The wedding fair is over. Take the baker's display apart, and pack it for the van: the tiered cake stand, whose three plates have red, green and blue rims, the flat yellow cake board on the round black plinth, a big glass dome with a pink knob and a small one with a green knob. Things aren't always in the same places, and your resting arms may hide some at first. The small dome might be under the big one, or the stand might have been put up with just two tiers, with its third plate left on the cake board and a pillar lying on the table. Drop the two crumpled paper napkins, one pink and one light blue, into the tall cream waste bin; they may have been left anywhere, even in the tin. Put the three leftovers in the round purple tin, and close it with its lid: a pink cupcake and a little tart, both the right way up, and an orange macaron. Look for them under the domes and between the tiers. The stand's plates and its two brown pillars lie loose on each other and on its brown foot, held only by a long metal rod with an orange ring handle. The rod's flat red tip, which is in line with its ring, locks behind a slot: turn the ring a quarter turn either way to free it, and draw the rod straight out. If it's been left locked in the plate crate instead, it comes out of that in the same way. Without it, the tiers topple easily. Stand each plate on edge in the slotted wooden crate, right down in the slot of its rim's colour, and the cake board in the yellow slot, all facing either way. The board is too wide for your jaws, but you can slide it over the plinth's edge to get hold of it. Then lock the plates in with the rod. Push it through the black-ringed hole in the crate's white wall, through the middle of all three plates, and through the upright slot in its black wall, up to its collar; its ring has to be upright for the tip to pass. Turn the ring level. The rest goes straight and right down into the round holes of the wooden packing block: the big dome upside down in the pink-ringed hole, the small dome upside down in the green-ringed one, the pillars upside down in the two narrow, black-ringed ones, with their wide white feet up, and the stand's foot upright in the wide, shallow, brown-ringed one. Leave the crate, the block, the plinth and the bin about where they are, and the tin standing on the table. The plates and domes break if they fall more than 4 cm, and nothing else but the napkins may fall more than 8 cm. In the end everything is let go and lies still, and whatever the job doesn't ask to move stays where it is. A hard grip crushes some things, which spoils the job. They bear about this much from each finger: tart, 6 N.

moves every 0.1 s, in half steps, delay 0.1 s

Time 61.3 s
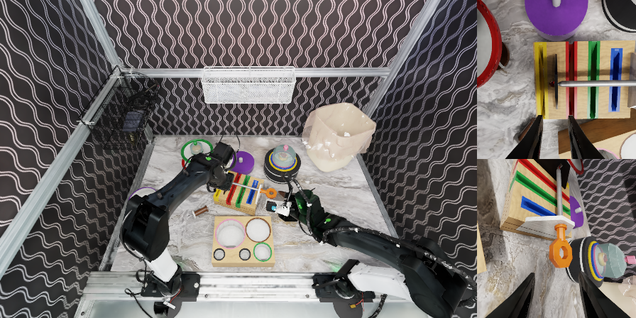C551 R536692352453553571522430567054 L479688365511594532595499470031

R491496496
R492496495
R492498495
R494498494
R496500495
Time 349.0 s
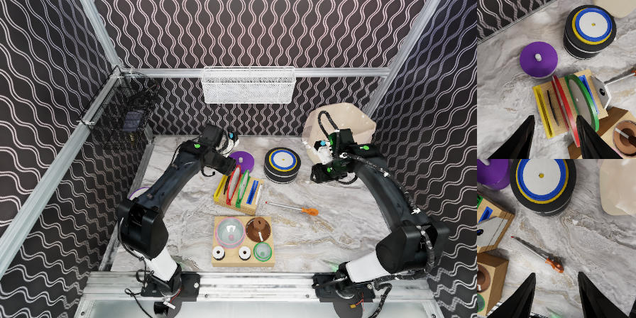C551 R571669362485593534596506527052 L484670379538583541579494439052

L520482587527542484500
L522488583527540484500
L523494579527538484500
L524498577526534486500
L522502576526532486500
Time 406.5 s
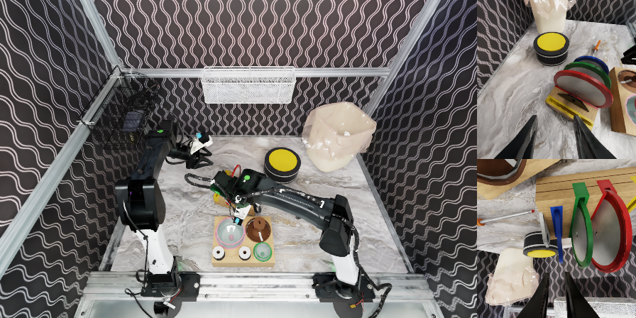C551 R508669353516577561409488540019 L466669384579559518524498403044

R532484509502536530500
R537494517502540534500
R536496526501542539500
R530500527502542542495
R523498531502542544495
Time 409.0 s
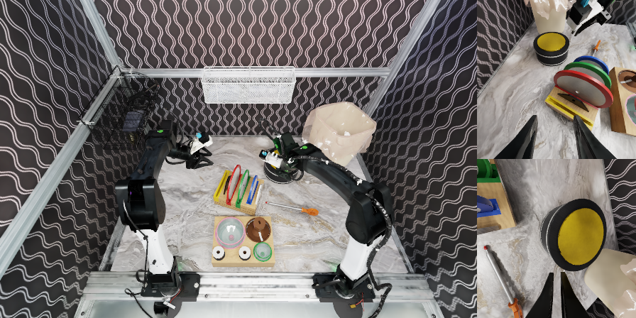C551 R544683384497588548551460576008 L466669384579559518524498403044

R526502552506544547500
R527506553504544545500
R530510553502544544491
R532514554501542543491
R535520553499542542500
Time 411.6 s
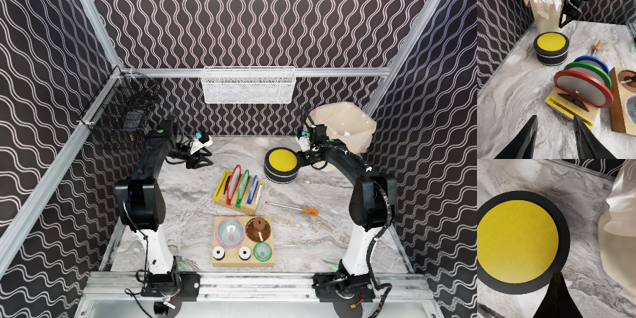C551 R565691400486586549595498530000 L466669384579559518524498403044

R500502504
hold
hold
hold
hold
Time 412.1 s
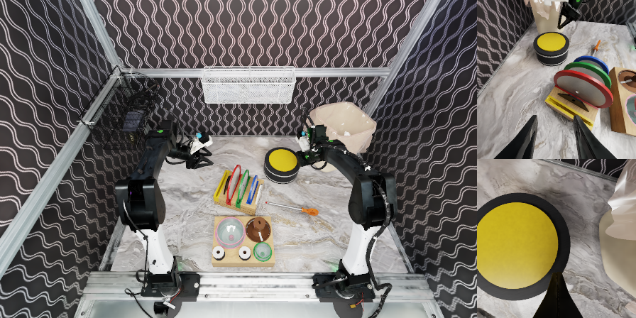C551 R565692401486586549596499529000 L466669384579559518524498403044

R500508500
R499516502
R498524503
R500528504
R500530504
R500528504
R498516506
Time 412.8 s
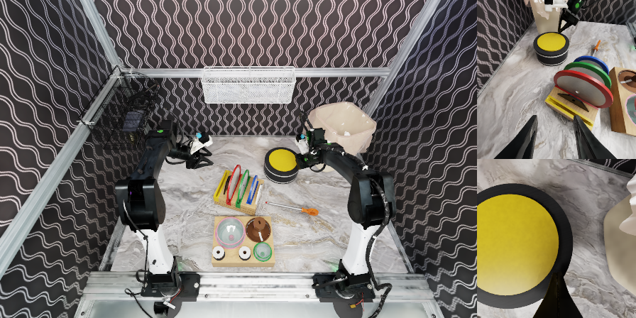C551 R565697401486586548596499529000 L466669384579559518524498403044

R498506506
R498506503
R499508502
R500508500
R500508500
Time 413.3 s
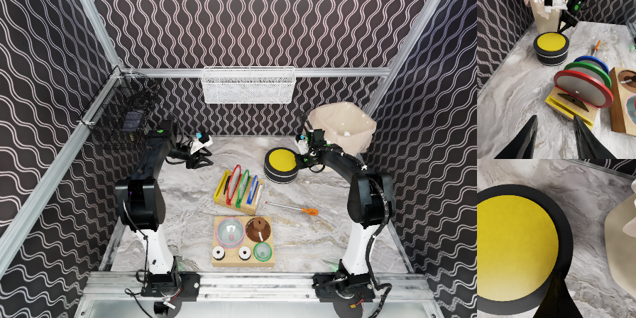C551 R565697402486586550596499529000 L466669384579559518524498403044

R493506500
R482506502
R473506504
R471506508
R463506509
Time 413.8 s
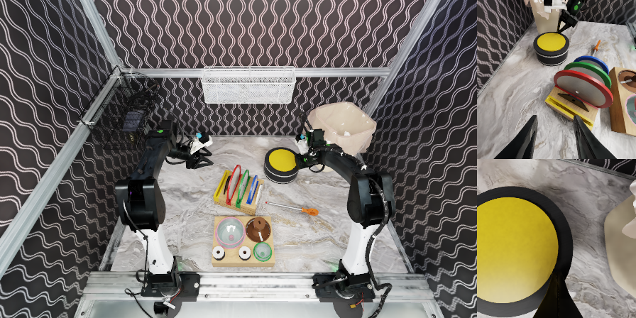C551 R564697402486585550596499528000 L466669384579559518524498403044

R457506508
R455506507
R455506504
R464506501
R468506498496498500500
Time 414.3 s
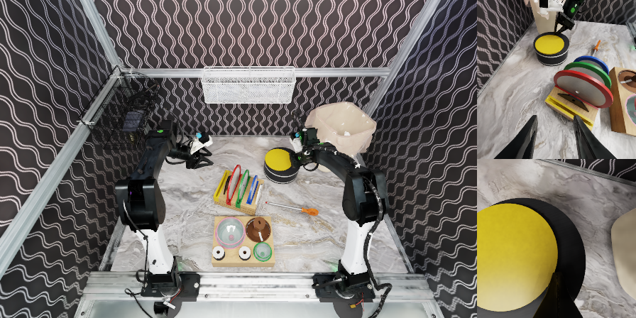C551 R559697405486585551596498528000 L466669384579559518524498403044

R469506497494498498500
R466506497494498498500
R464506496494496498500
R467506493493496500500
R467506493493496500500
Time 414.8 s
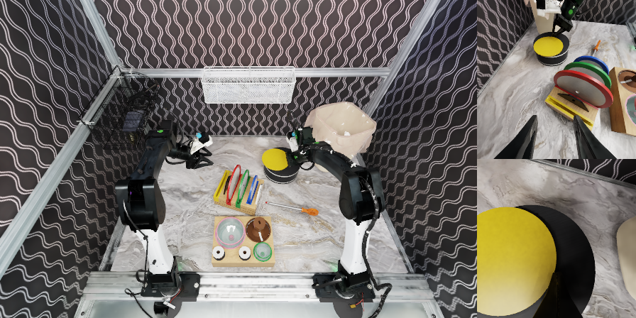C551 R555697406487584552596498527000 L466669384579559518524498403044

R469506492493496500500
R473506490493496500500
R479506489494496498500
R482506488494496498500
R482508488494496498500
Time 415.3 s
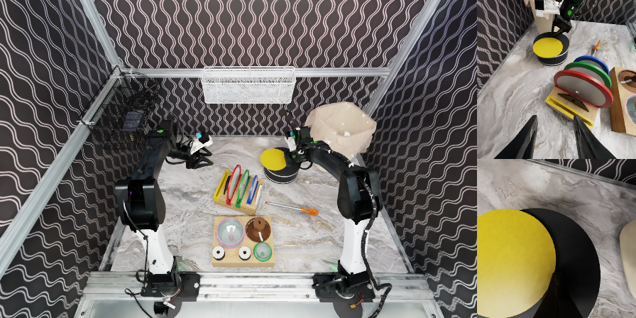C551 R554697407487584552596498527000 L466669384579559518524498403044

R482506488494496498500
R483506489493496500500
R486506489493496500500
R492506490494498501500
R497506491
R497506493
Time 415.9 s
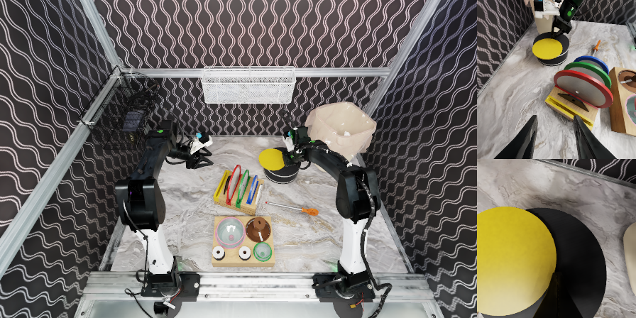C551 R552697406487585551596498528000 L466669384579559518524498403044

R497506493
R497506493
R497506493
R497506493
R497506493
R497506493
R497506493
R497506493
R499506494
R499506494 L502504511493496493500
R499504494 L508510522487490487500
R503496492 L514516538475484479500
R508486491 L519520548470480473500
R514470490 L525520554466480468500
R521452490 L529512554465480466500
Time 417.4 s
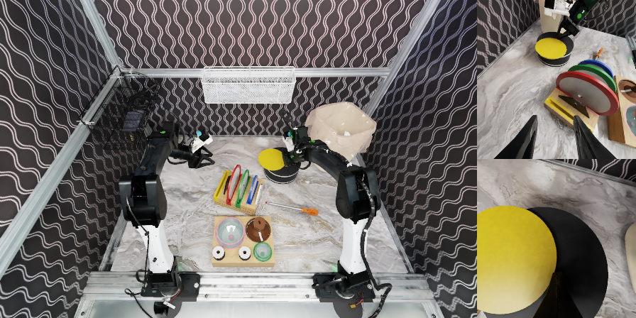C551 R551697405485586549596500529000 L468675389582555517532480408044

R525434495 L532504554465482466500
R528416504508502495500 L533502552465484466500
R530396517515504495500 L532504549463486465500
R529378533522506495500 L533508548462488466500
R530378538527504496500 L533510545461490465495
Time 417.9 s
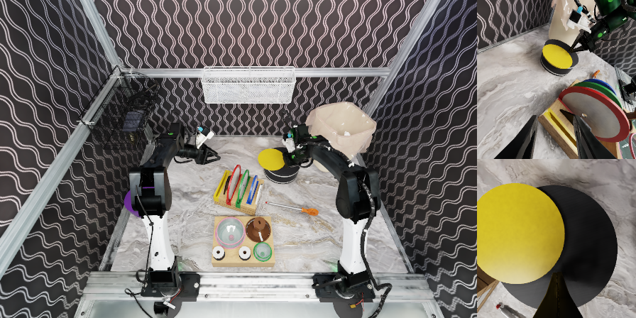C551 R551692400483591538595505531000 L473680397589544514537451421044

R532390535528504494500 L534508543460492467495
R540406523526500493500 L536508540460494467500
R544406517526498493500 L537510538458496468500
R550398511529492495514 L538512534457498470500
R553388503534488496506 L539512532456498472500
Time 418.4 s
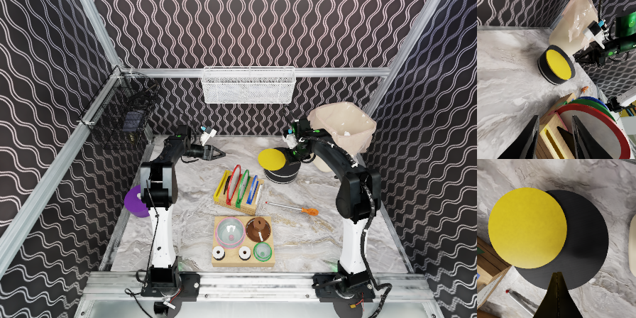C551 R551688397482593533593506535002 L479685404594532509531425441040

R562386492537482498506 L538514529456500472500
R570398481535478497500 L539514528455502474500
R572418470534472496507 L542516527455506474500
R572432466532468495505 L544518524454508475500
R571444460532464495508 L547520516455508478500
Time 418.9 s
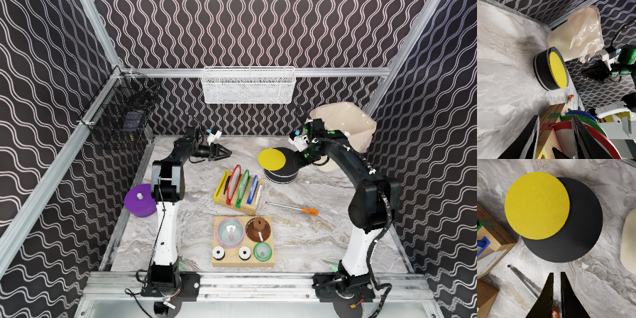C551 R559682386474591531587508549010 L486691409598521502520408467040

R569448459534460496506 L547520511455510481500
R560448474534466496500 L540510509466508483500
R556456472533466493507 L541508510471508486500
R556464469533462493507 L542508505471508486500
R555470466530466493500 L540514504474508488500
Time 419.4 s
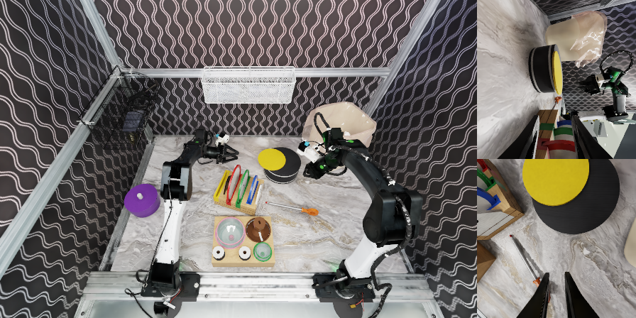C551 R566683373464590525573510568022 L494694410599513495512401490040

R559474464530464493506 L543518504480508490500
R558480461531462492506 L542520501484508492500
R554484464530464491500 L536516499490506493500
R554490461530464491506 L549514498494504494500
R553498458529462492506 L563514495
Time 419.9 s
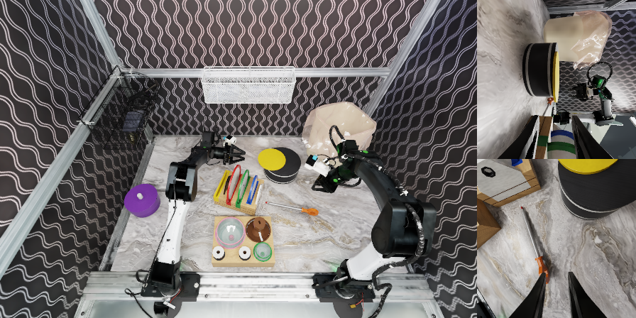C551 R574686361457588518557511582029 L502697411599508491508400502040

R548496469527468491500 L557506496
R547500471527468491500 L538498503507500497500
R543506470528468490500 L513500509507496500500
R543516466525468490500 L499508513504494500500
R542518472524472489500 L493512515504494500500
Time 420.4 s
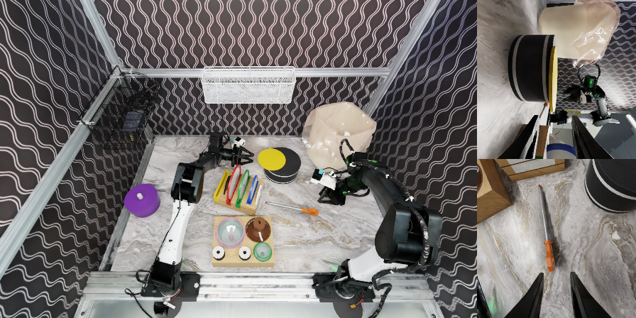C551 R578692350452587511540510591032 L511696408599506486506400503040

R535506489525478487500 L493512515504494500500
R530506498525482487500 L493512515506494502500
R528506504525486487500 L494512513504494500500
R530508505524490489500 L493506510504494500500
R530502512524494489500 L496502507
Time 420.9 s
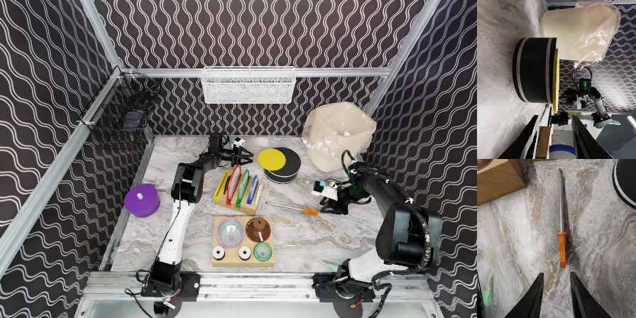C551 R579698344450586505528511595032 L510698409599506488506400502040

R527498520525496487500
R525498523525498487500
R524500525524498489500
R524502525524500489500
R523502527524500489500
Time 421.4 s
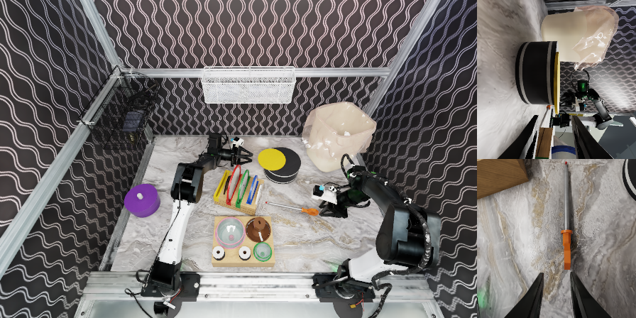C551 R579700344449586505526509596032 L510698410599506490507400501040

R523502524522500488500 L501496498
R524496525522500488500 L503496499
R523492527522500488500 L503496499
R524490525521500490500 L503496499
R524488525519500489500 L503496499
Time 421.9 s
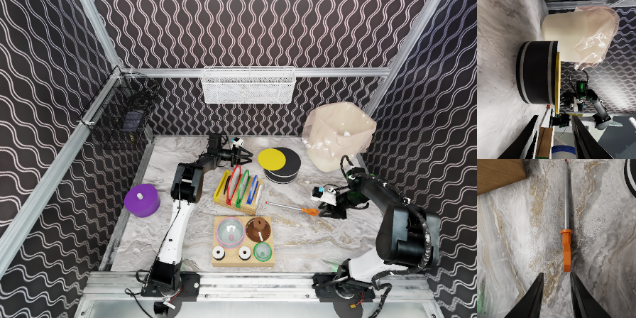C551 R579702344449586506526508596032 L510698410599506490507400501040

R524488522519500489500 L503496499
R524488522519500489500
R522490521516500489500
R519494515513500491500
R516500508507502493500
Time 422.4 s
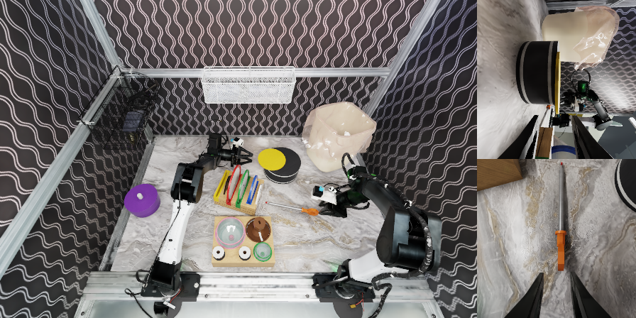C551 R580700346451586512525501597032 L510698410599506490507400501040

R514500504503502495500
R507502500
hold
hold
hold
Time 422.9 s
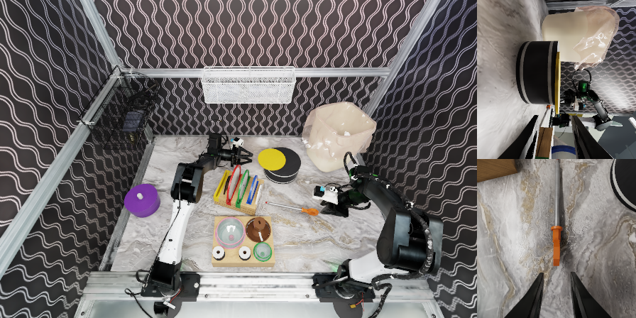C551 R581700346453587513525499597032 L510698410599506490507400501040

hold
L513498501
L529500502
L538500503
L547502502
L543508499
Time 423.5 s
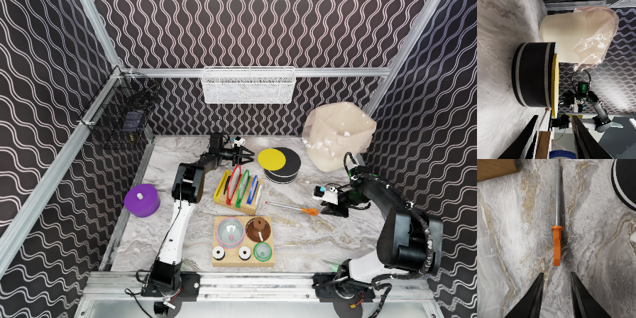C551 R581701346453587513525499597032 L514696410599506490506400500040

L535514501
L526516505
L520514506
L520512506
L522512502
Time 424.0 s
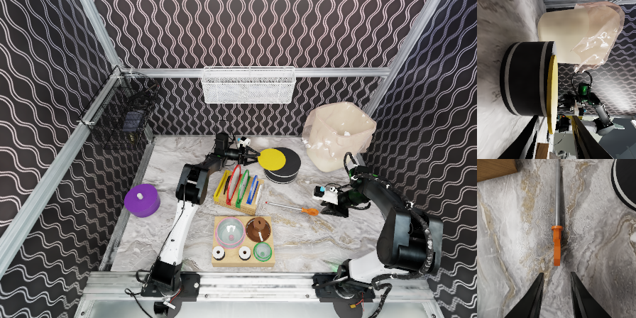C551 R581701346453587513525499597032 L519697409599506490507400501040

L524512504
L518514502
L512514503
L505514503
L504514505
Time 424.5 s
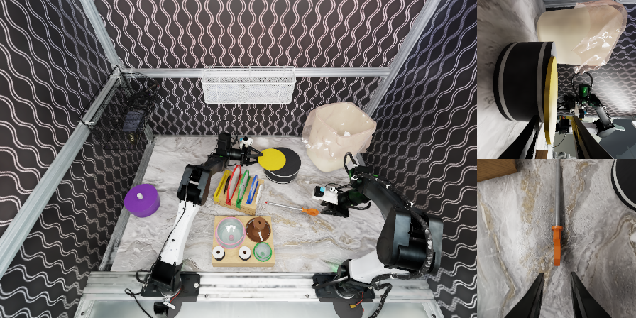C551 R581701346453587513525499597032 L522697409599506490507400501040

L505514503
L503514502
L503512502
L503506499
hold
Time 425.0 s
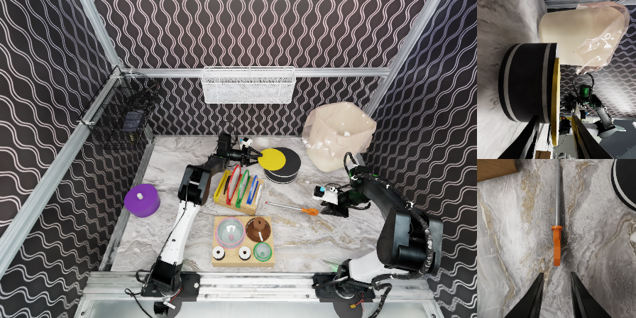C551 R581701346453587513525499597032 L522699410599507490507400501040

hold
hold
hold
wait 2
L499498502500500500472
L499498502500500500472
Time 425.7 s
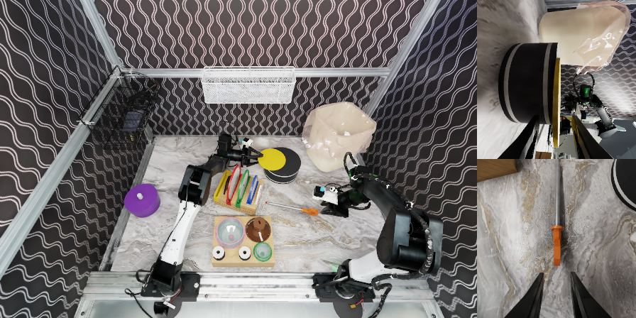C551 R581701346453587513525499597032 L522699410599507490507400501027

L500498500500500500485
hold
hold
hold
L500498500500500500488
L499498502500500500488
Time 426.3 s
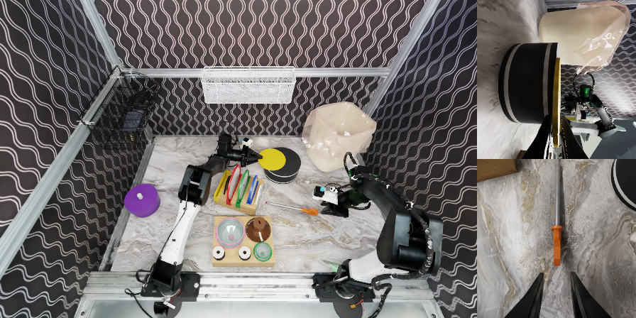C551 R581701346453587513525499597032 L522698410599506490506400500006

L500502500499500502495
L498508499
L498508499
L501502503
L503498507497500501496
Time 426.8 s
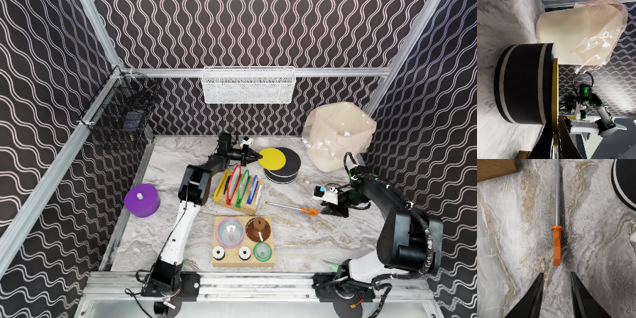C551 R581701346453587513525499597032 L522697410599506489506400499005

L505490510500498500496
L509488513502498497496
L506478506501500498496
L502468501
L500446493
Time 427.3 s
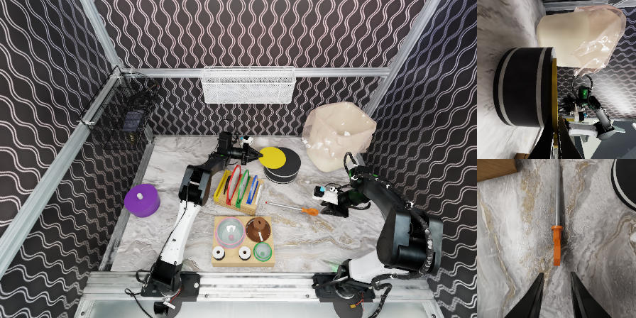C551 R581701346453587513525499597032 L523697411599507491507400501005

L499426487508502495496
L496404483513502494496
L491384480523504491496
L485360483533504486496
L476348482540504483496
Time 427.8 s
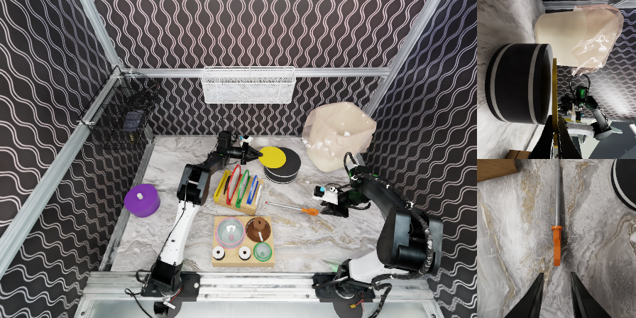C551 R581701346453587513525499597032 L522691410599506491506400501005

L468346479542506482496
L456348479544506483496
L444352480545500486496
L436356480543496489496
L434360477542488494496
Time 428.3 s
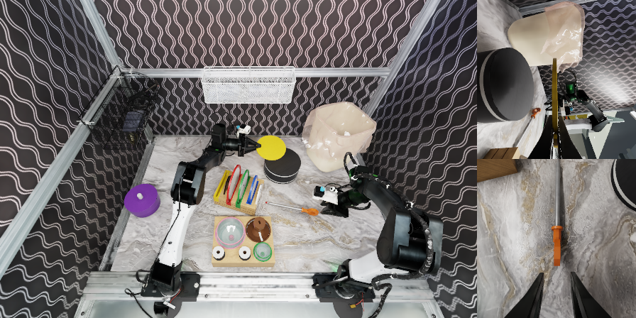C551 R581701346453587513525499597032 L516673408600501493500401486005

L435364475543484497496
L434376474539478502496
L431388477534472506496
L428406479530466512496
L426418478526462519496
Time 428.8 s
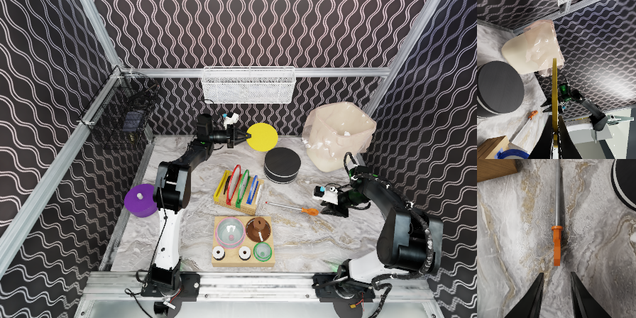C551 R581701346453587513525499597032 L505654404600503506505405469005

L424430477524460525496
L423440472523460531496
L427452470519462536496
L430464469516466539496
L435474468512470541496
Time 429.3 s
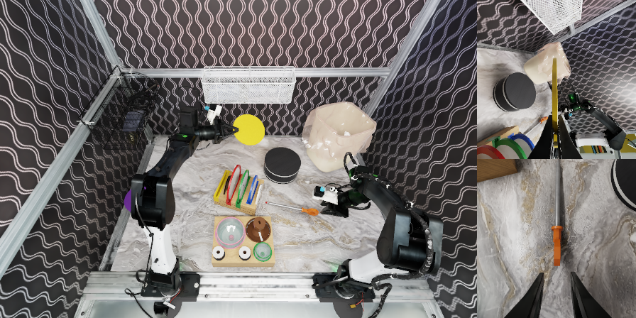C551 R581701346453587513525499597032 L492644400593520531531412464005

L439478470512474541496
L445470471512478541496
L447460471516482539496
L450454470517486537496
L453454470515488536496
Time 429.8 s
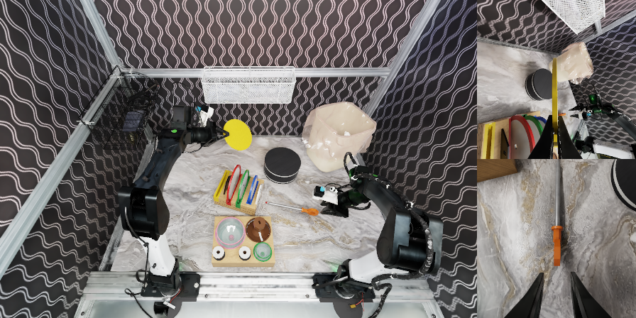C551 R581701346453587513525499597032 L483646395580543542557423471005

L456456472514490533496
L458458473514490533496
L462462471513492532496
L464460472513494532496
L468460472513496532496
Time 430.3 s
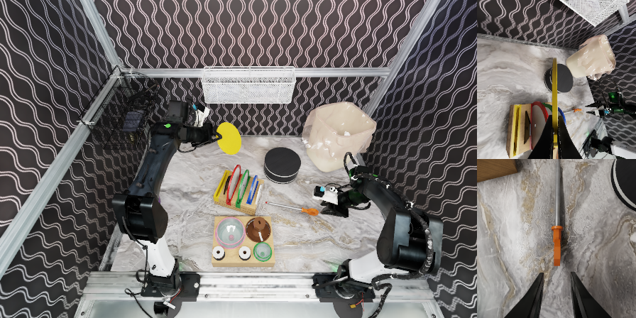C551 R581701346453587513525499597032 L476646391566560545574438474005

L471460472513496532496
L472466470511498531496
L477470469510498533496
L481472471508500531496
L482474472508500531496
